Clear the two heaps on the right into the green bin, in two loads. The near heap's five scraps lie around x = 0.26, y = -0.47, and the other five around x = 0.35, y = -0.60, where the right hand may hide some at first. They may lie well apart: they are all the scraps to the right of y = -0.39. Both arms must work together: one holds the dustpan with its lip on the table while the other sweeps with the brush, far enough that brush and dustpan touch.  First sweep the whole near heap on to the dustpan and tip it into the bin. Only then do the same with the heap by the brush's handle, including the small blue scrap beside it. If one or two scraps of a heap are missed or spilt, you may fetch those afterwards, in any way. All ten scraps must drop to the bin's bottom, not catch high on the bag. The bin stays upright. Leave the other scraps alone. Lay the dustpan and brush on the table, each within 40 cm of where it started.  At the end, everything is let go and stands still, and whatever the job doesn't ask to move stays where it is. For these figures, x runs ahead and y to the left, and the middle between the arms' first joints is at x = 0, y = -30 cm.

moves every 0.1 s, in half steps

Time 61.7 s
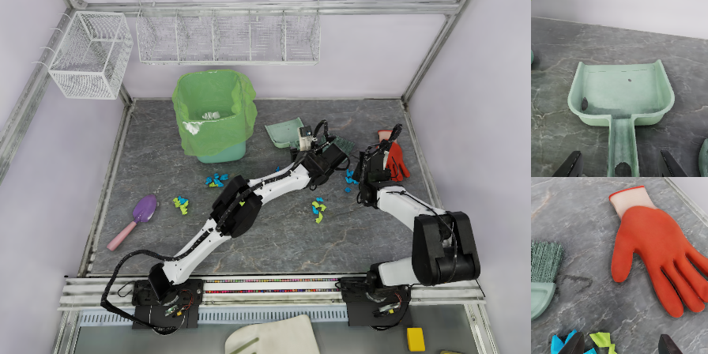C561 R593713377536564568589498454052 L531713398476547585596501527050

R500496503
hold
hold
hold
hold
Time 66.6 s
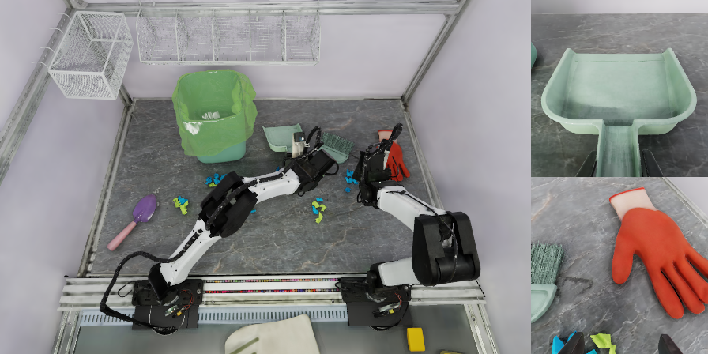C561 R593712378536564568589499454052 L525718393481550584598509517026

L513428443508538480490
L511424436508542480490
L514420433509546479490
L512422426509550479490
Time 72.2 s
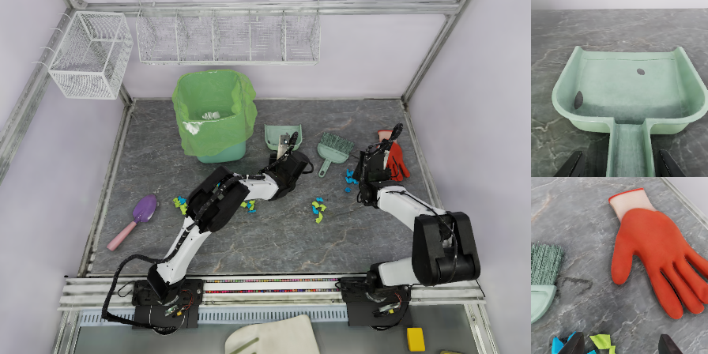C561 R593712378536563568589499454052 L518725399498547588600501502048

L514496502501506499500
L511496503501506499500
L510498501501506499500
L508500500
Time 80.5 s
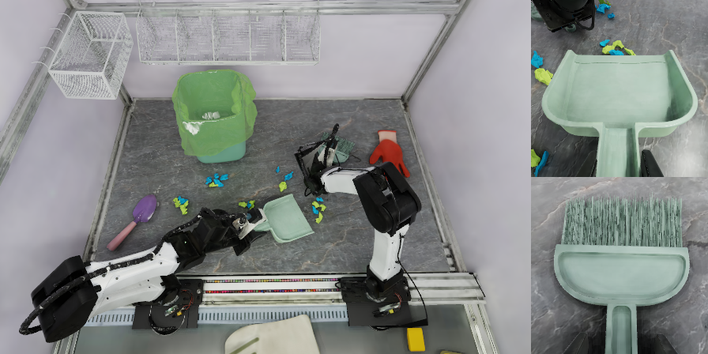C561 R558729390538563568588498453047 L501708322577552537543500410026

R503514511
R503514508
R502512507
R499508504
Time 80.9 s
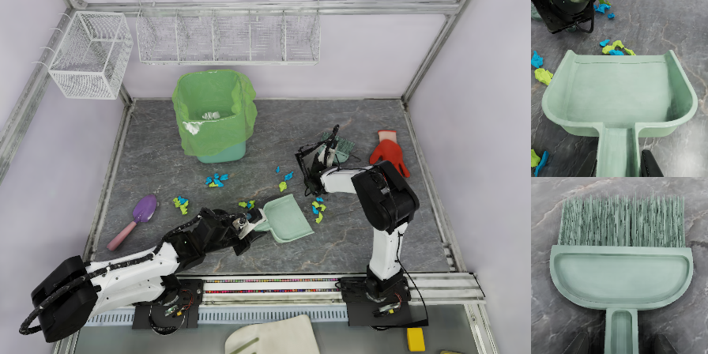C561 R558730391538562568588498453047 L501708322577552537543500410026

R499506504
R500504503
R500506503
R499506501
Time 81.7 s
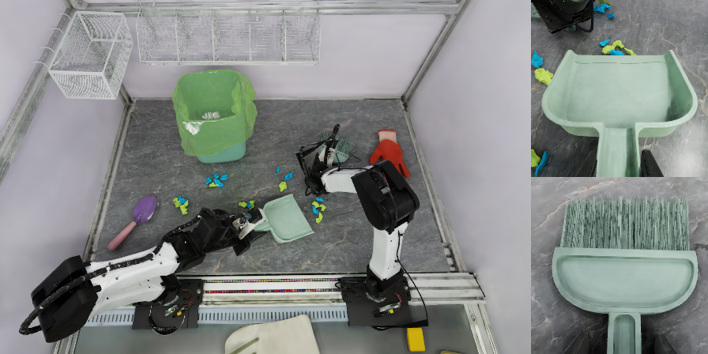C561 R558730392537562569589499454047 L501708322577552537543500410026

R500504497
R500504497
R500504497
R500504497499500499460
R500504497500502500460
R501504496499502499475
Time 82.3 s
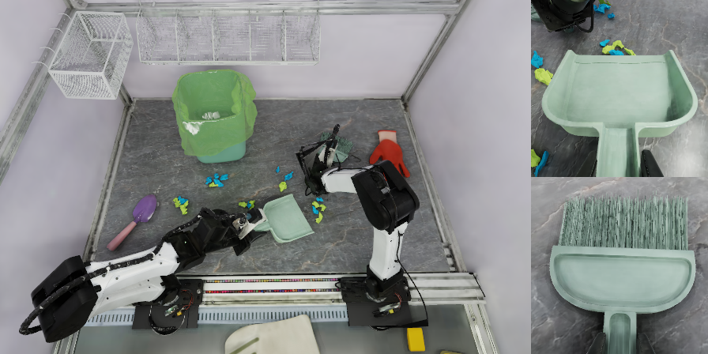C561 R558730392536563569589499454022 L501708322577552537543500410026

R503504497499502499479
R504504496499502499479
R503504497499502499479
R501490496
R503476494
R503450489496504499490
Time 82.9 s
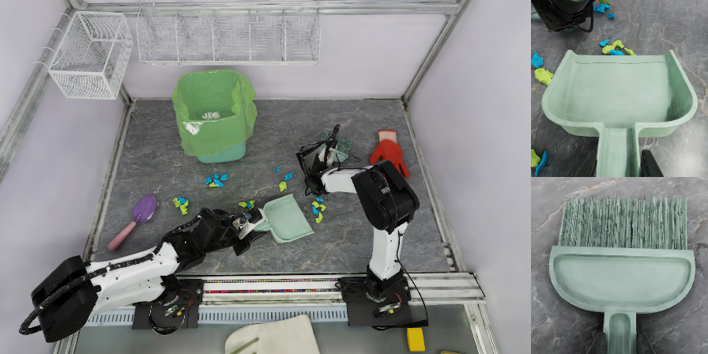C561 R558730392536563569589499454022 L501708322577552537543500410026

R502424483493506502490
R503412470489510506490
R496406463488516513490
R489406459486520520490
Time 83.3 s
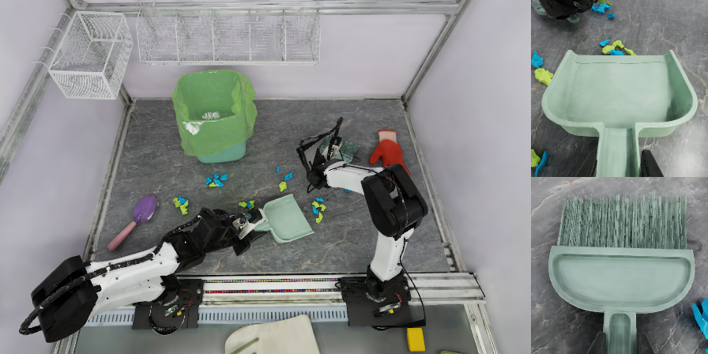C561 R560724387540570559586493450022 L501708322577552537543500410026

R484414452482524525490
R484418441480526527490
R485420431475530529490
R484418424475530532490
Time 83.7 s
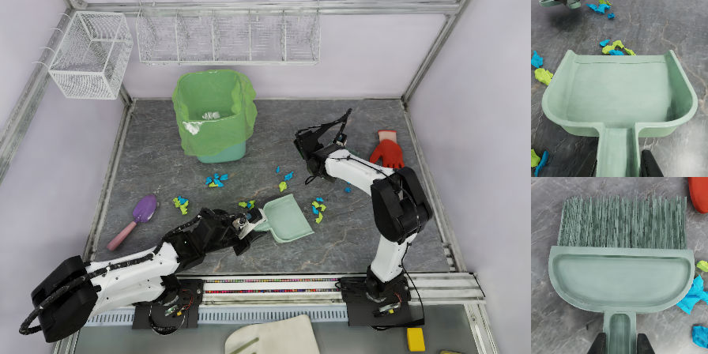C561 R558717379539581544580494440022 L501708322577552537543500410026

R482416420474532533490
R481416416474534536490
R478416413473534538490
R476416412474534539490
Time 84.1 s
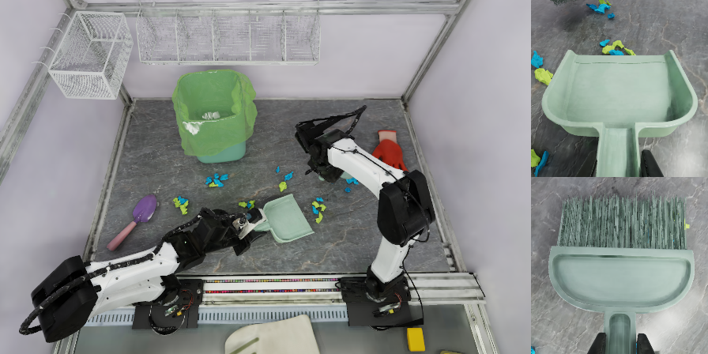C561 R555709369531592525570495429022 L501708322577552537543500410026

R476416409474534542490
R475418407474534542490 L507500504
R475420407476536543490 L513500507499498501490
R475424410477534545490 L524508512499498504490
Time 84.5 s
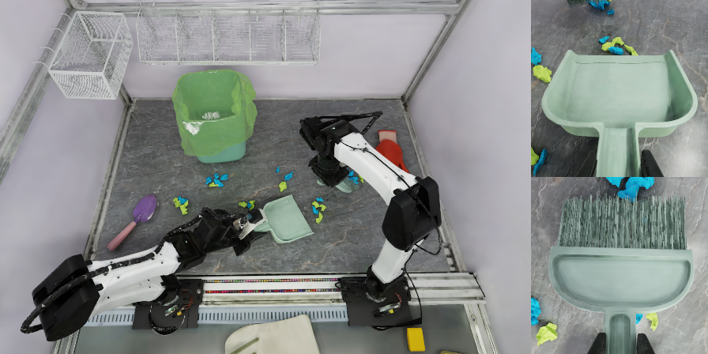C561 R551701358516598507559496419022 L501710322576554536543499410026

R476428412479534546490 L534508519499498504490
R487444430480530547490 L536510520501498501490
R496462444479526549490 L533508523503498497490
R506488462480518544490 L526506519505498494490
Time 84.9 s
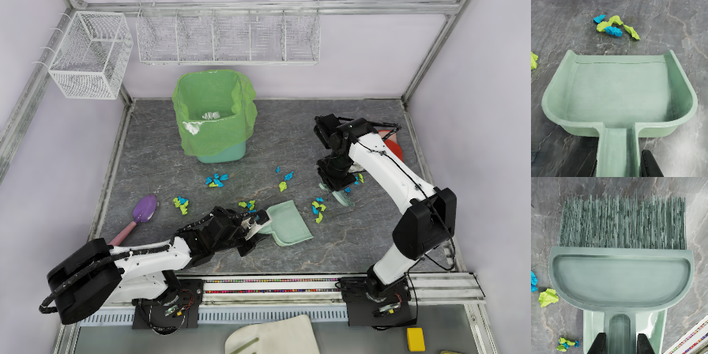C561 R551697349496600495546497411022 L503717322572560534543499410026

R508502474483510539490 L523504516504498493490
R502502486490502534490 L517502514505498491490
R494496495499496530490 L513504510504500493490
R491494497502494524490 L509508505
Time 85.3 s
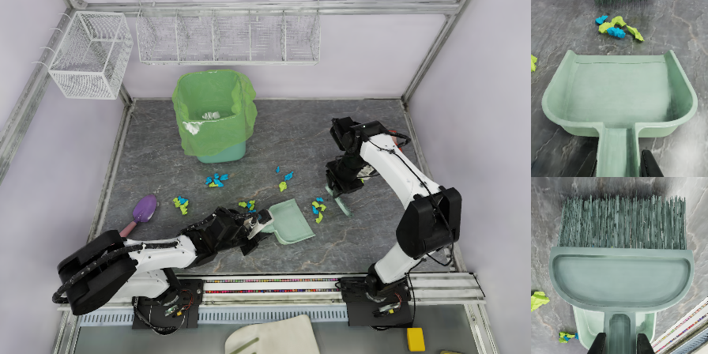C561 R554701347484598486541494409022 L505719324573559535544500410026

R490492499505494518490 L507508504
R492492500505496515490 L507508504
R494496500506496514490 L507510504
R494498500505496513490 L506510503
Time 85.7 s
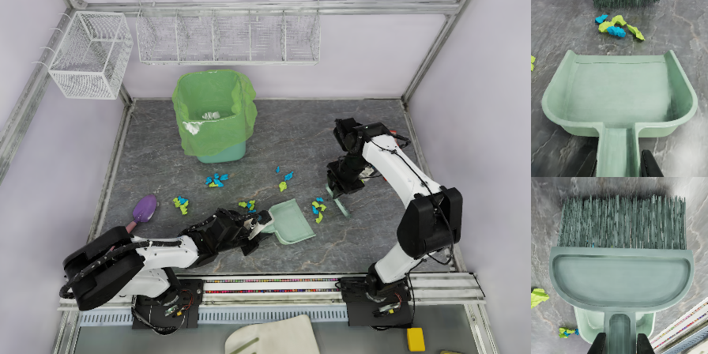C561 R554702347480597485542495409022 L505720324574557536544500410026

R493498499506496511490 L504510501
R492498500505496510490 L503510500
R492498500505496510490 L501508499
R490498502503496508490 L501508499
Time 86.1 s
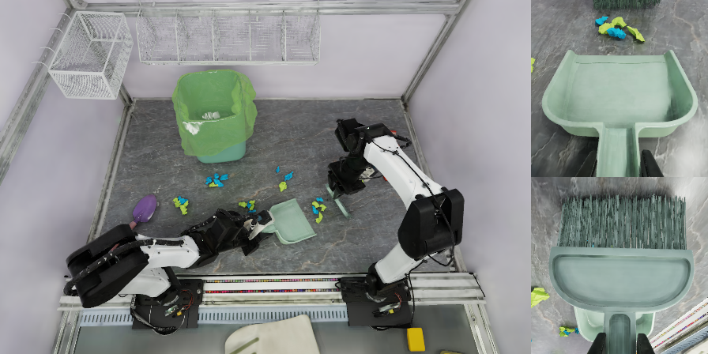C561 R554702347479597486542496409022 L506721325574556536544500410026

R490498502503496508490 L501508499
R489498500503496508490 L501508499
R490498499504496507490 L500508497
R490498499502498507490 L500506497
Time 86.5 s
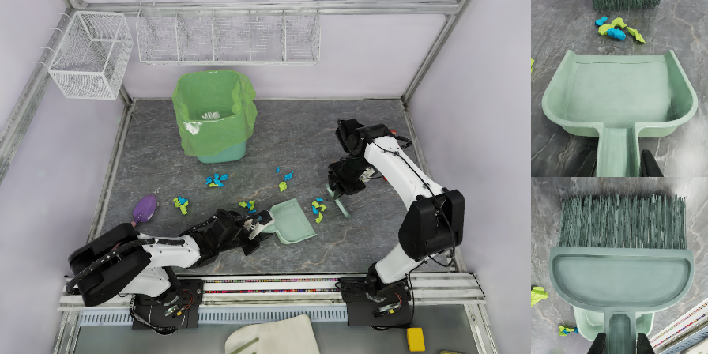C561 R554702347479597486543496410022 L506721325575556536544500410026

R492498500502498507490 L498506496
R490498502502498507490 L497506497
R490498502502498507490 L497506497
R490498502 L497506497
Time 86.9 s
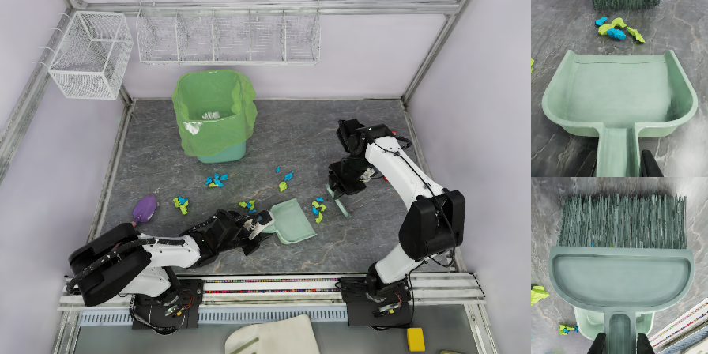C561 R554702347478596486543497410022 L506721325575556536544500410026

R493498502 L498506496
R493498502 L497506497
R493498502 L497506497
R493498502 L497506497
R493498502 L499504499
R494498503 L499504499
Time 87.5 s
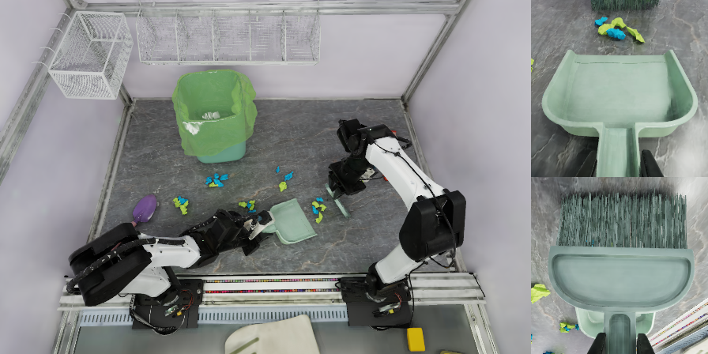C561 R554702347476596486543498410022 L506721325575556536544500410026

R496498502 L499504499
L499504499
L499504499
R504498498 L499504499
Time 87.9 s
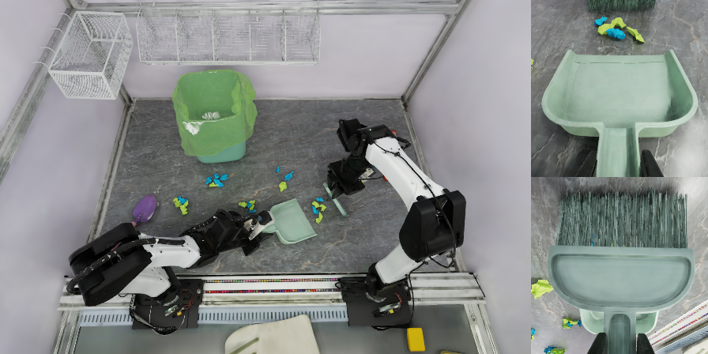C561 R553702347474596487543500410022 L506721325575556536544500410026

R504498498 L499504499
R504498498 L499504499
R506498500 L499504499
R506498500 L499504499
R504498498 L499504499
R504498498 L499504499
R497498497 L499506499
R490498496 L499506499
R467498485497502500490 L499508499
R444496478495504506490 L499510499
R426494468495506509490 L497508500
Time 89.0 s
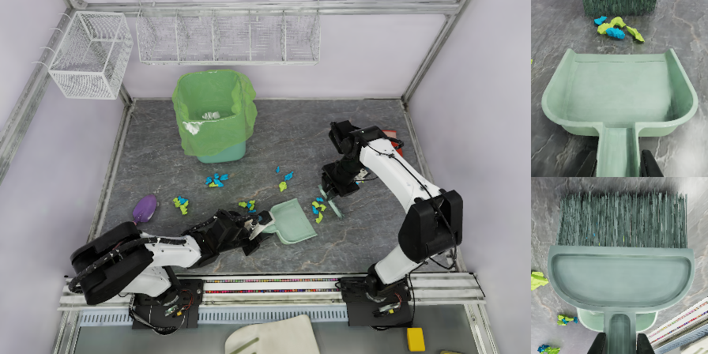C561 R547702345475596486546499411022 L506721325575556536543500410026

R418492464493508513490 L496508499
R440494473493508510490 L496506499
R440492471493510510490 L497506497
R438492469495510509490 L497506497
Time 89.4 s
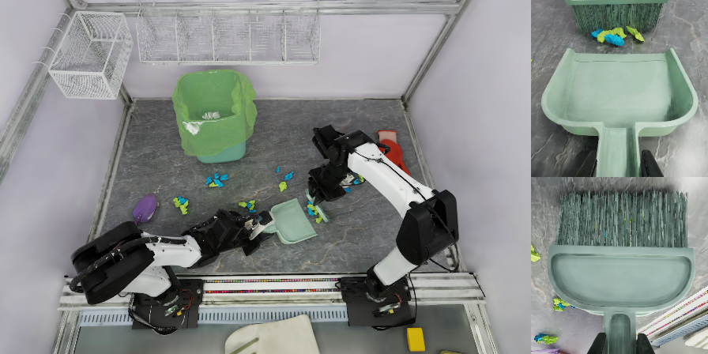C561 R537701341472595484546499411022 L506722325575556536543500410026

R448492473496508507490 L497506497
R450492475497510506490 L496506499
R457492479499510504490 L496506499
R457494479499508504490 L496506499
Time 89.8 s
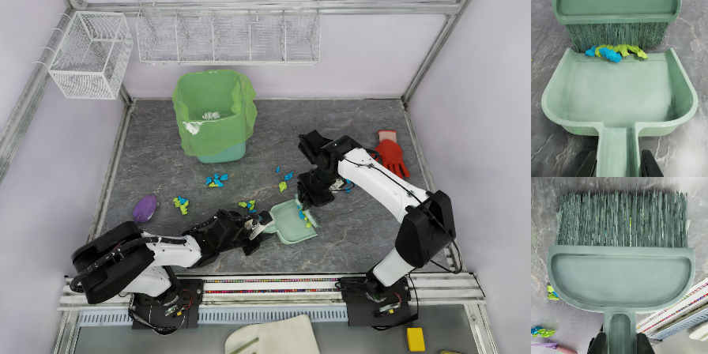C561 R529701337470594483546499411022 L506722325575556536543500410026

R463494481499508504490 L497506497
R468494487499508504490 L497504497
R470494488499508504490 L497504497
R468492487497506506490 L496504499
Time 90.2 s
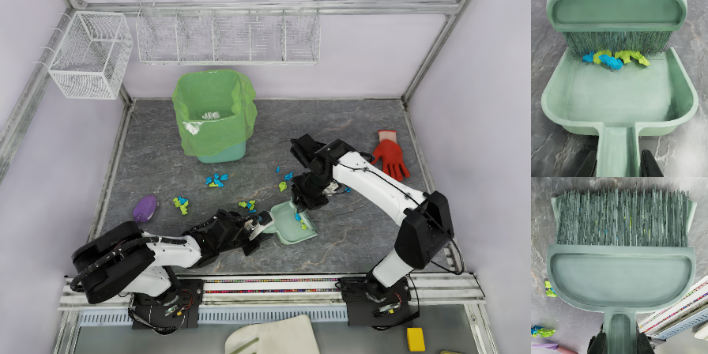C561 R525701335471594485544499410022 L506722325575556536543500410026

R468492487497504506490 L497502500
R471492487497504506490
R471492490497504506490
R471492490497504506490
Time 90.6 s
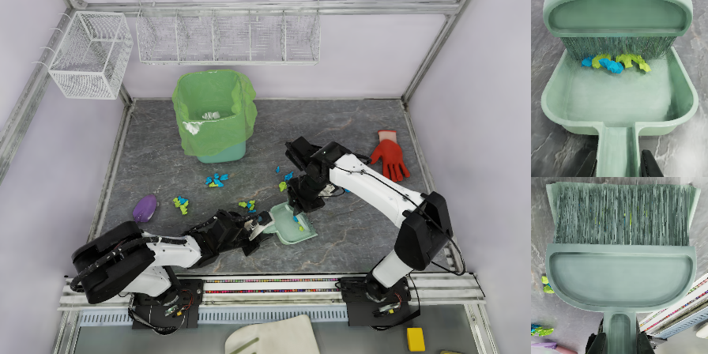C561 R523701333471595485544499410022 L506722324575556536543500410026

R476492494497504506490
R480492495497504506490
R483492498497504506490
R484492499497504506490
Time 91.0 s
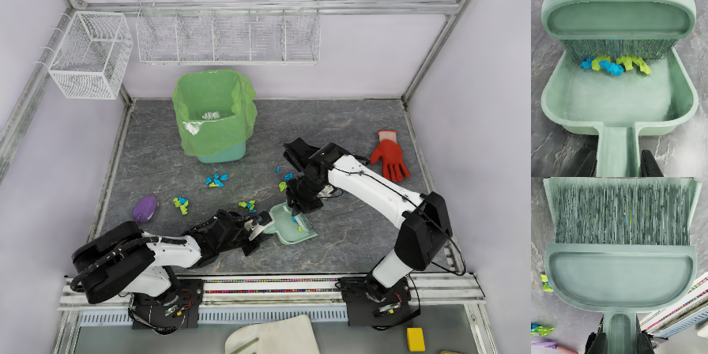C561 R522701333471595485544499410022 L506722324575556536543500410026

R484492499497502506490
R484492499497502506490
R487494499497502506490
R492494500
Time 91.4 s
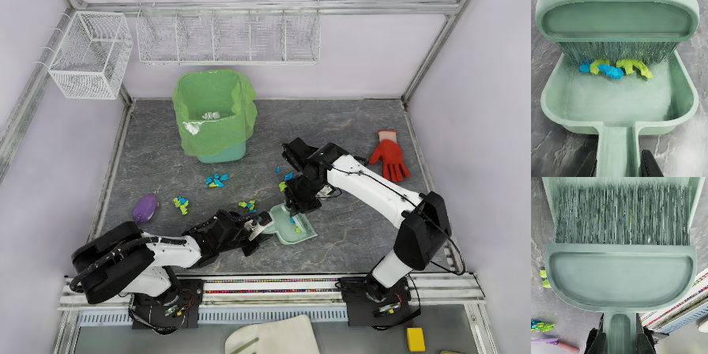C561 R520701332469594484543499410022 L506722324574557535543500410026

R497496503
hold
hold
hold
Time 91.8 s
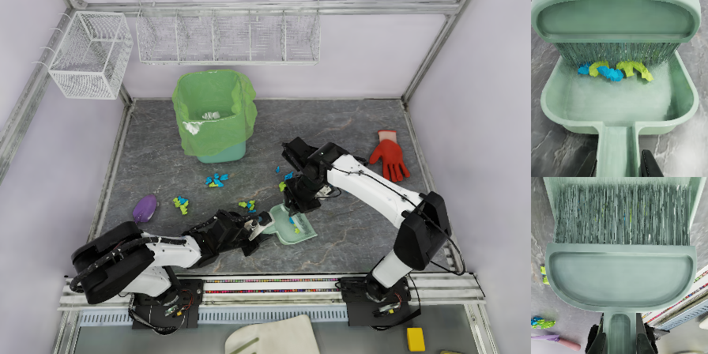C561 R520700332468593484543499410022 L506723324574557535543500410026

R503502503
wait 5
R507492504503500494490
R511482505505500489490
R526464511511500477490
R539454514515500467490
R551462516515500464490
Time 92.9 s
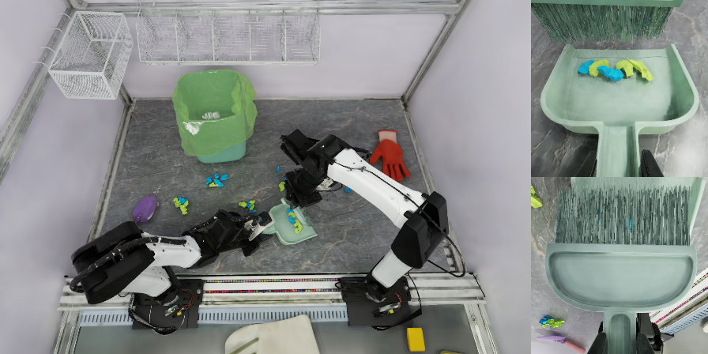C561 R521694336473596490542503409022 L506723324574557535543500410026

R563476515510500463490
R568496515505500469490 L499488499
R569504521502498474490 L497476497503498497490
R567506528502498480490 L489452495507498487490
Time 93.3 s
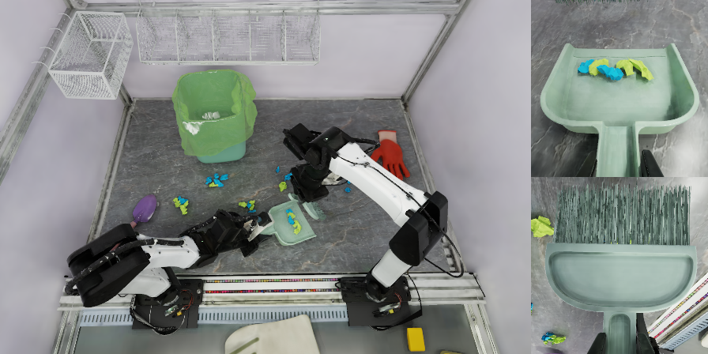C561 R528692339484598493541501409022 L504722323573558535543499410026

R563506529502496483490 L483430495512498478490
R557504529502494486490 L483412500517498467490
R556504528504492487490 L492396506523498458490
R555504530504492487490 L499392518521496460490
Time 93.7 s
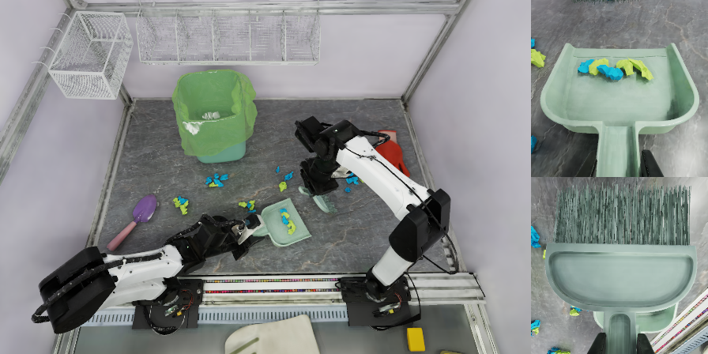C561 R536692345488599495540500408022 L499716321577552538544500410026

R556504528504492487490 L506392522519494466490
R556504528501492487490 L511384532515492473490
R555504530501492487490 L512376539513490477490
R553504528501492487490 L513358551513488477490
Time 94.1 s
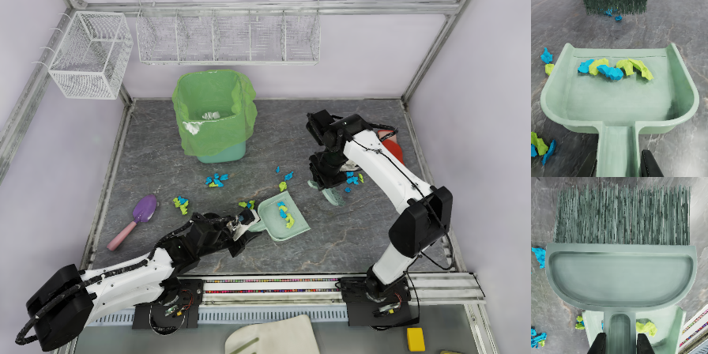C561 R543693350490599496540500408022 L497707323578548541547499412026

R553504525502492486490 L510348553515488478490
R541502514503492489490 L508378541512490481490
R540502516503492489490 L505382538511490483490
R540502519501492490490 L501382540511490483490
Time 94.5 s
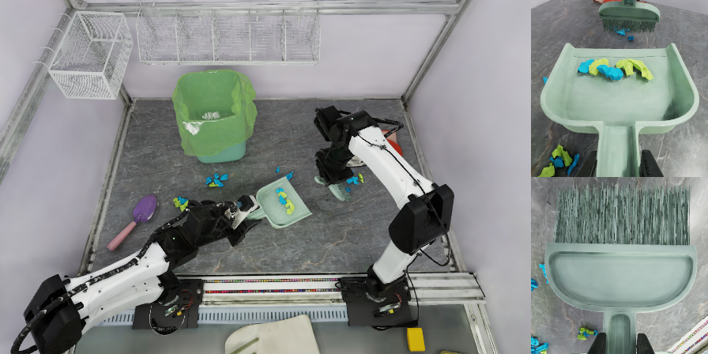C561 R548693354493600497541501409022 L497697328575548545552499414026

R539502517501494490490 L500378544514490483490
R540502519500494489490 L499364548518490478490
R542502517500494489490 L494360547516490480490
R539502517501494490490 L494366544516490480490
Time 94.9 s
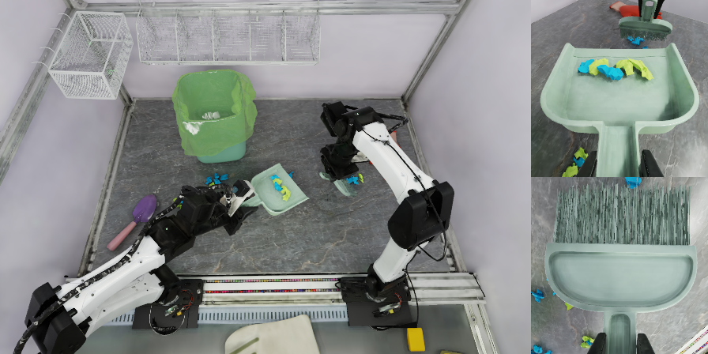C561 R552694358494600498541501409022 L494686333572548550557498418026

R542502517500494489490 L491362547518490481490
R542502517501494487490 L489366547516492483490
R539502517501494487490 L486374547518492484490
R542504517500494489490 L482370549518492484490
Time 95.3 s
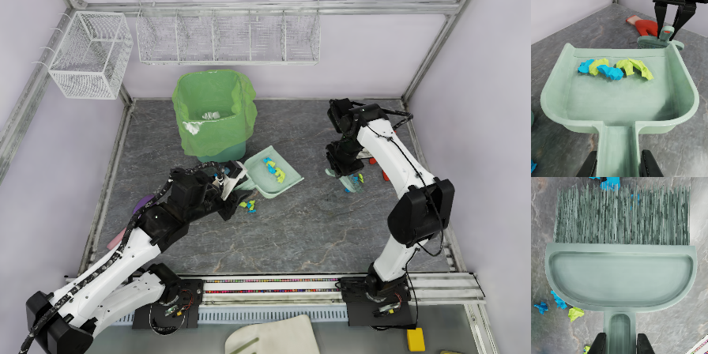C561 R557694361497600499542500409022 L490674339569548554563497422026

R542502520501494490490 L479372549519492485490
R542502520501496490490 L479374549521494487490
R540502519503494489490 L473374549522494485490
R539502520503494489490 L469376548524494487490
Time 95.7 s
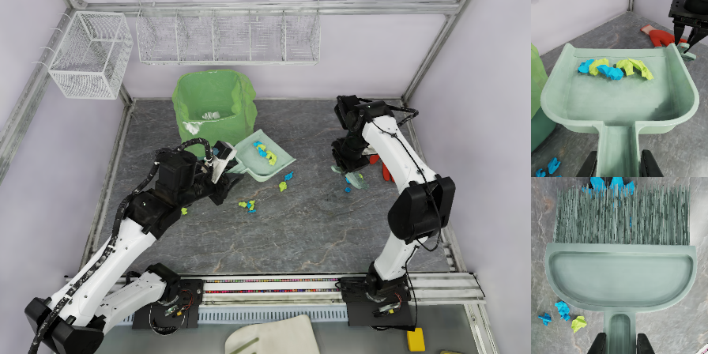C561 R561695364498600499542500409022 L484664346566548559568495427026

R539502520503494489490 L467380549522494488490
R540502524503494489490 L463382551524496489490
R540502524503494489490 L459386552524496489490
R539500523501494490490 L458390551525496491490
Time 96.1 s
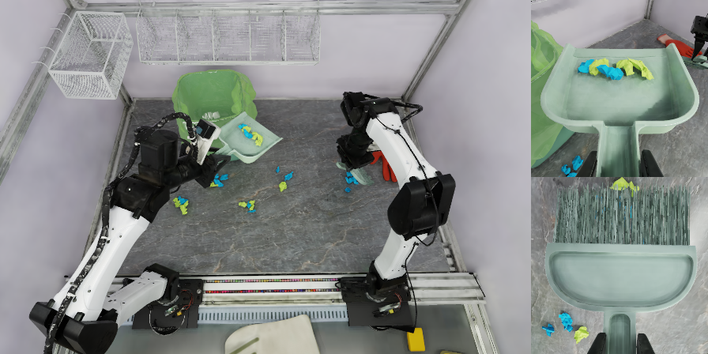C561 R566695368501600500542500409022 L475656354561548563574494433026

R540500521501496490490 L456396549525498491490
R540500521501496490490 L452400551527498492490
R539502517501496490490 L449406551527498492490
R532502513501494490490 L448416552528498494490
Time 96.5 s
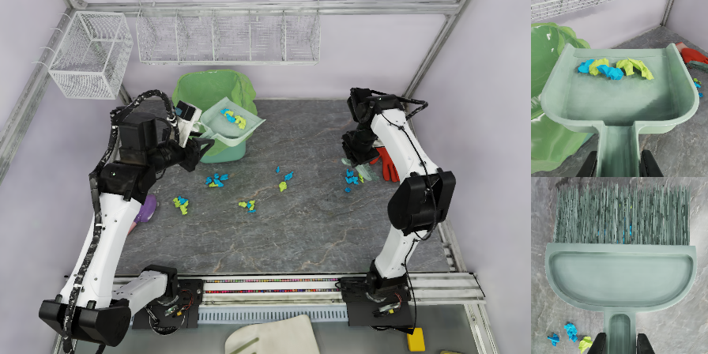C561 R570695371502600501541500409022 L465650361557547567578492438026

R526502511501494490490 L445424553528498496490
R521500509501494490490 L445430553528498496490
R517500508500496492490 L449436551530500498490
R517500505501496493490 L457440545531502499490
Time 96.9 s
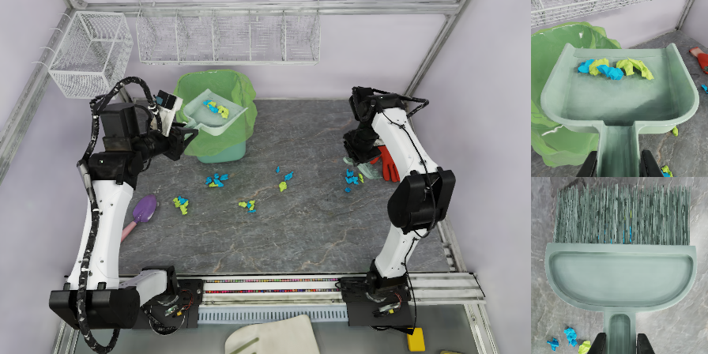C561 R572696372503600502542500409022 L454651368554548569582490443026

R516500501501496493490 L466442539533502500490
R514500500500496492490 L474438536533502500490
R513500498500498492490 L478434535534504502490
R513500498498498493490 L483434533534504502490
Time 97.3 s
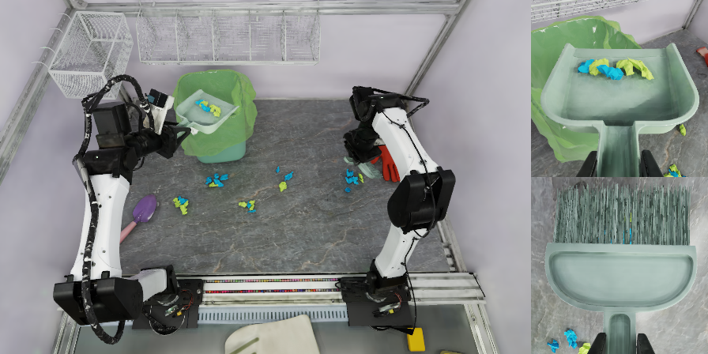C561 R572696373504600502543500410022 L449653370553549570583488445026

R511500497500498494490 L485432533535504503490
R508500497 L487428532537504502490
R506500497 L487428532538504503490
R503500497 L485432533535502503490
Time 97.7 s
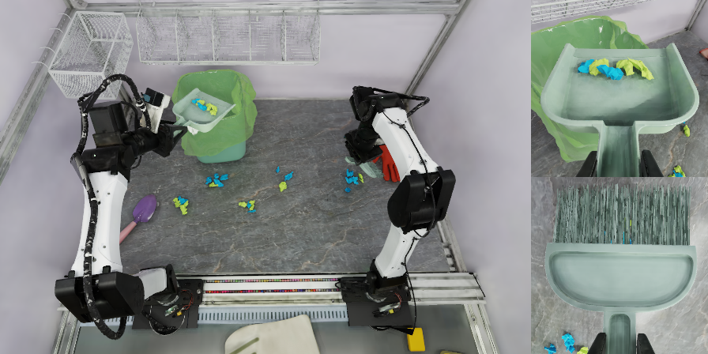C561 R573695373506600502544499410022 L447653372552548571583489446026

L485434533535502503490
L490436531534504505490
L492434529534504505490
L496434524534504505490
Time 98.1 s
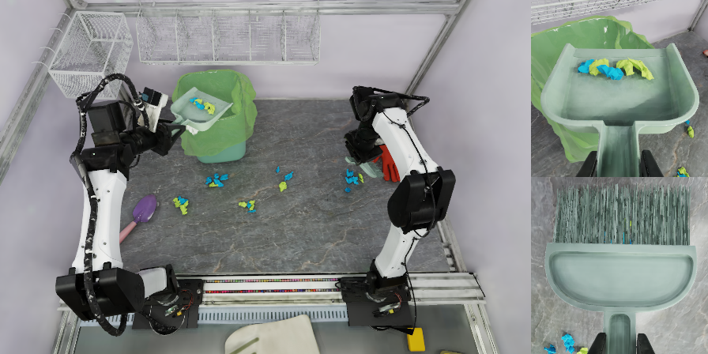C561 R573695373506600502544499410022 L446654373552548571584489446026

L498430523534504505490
L498430523534504505490
L498430523534504505490
L496434521533504503490
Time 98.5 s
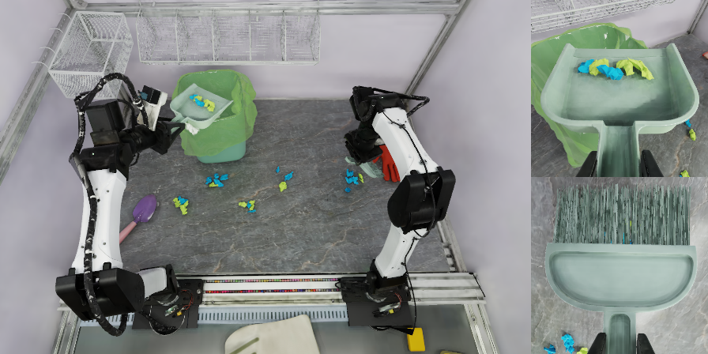C561 R573696373506600502544499410022 L446651374552545573583492445026

L498444520527502503490
L498460514520502502490
L499474510514500502490
L499486507508500500490
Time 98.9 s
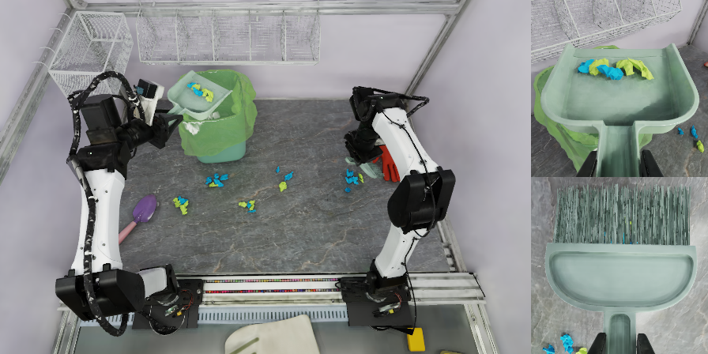C561 R573696373506600502544499410022 L445645376553538576583498444026

L499494504
hold
L499504499
L500506497
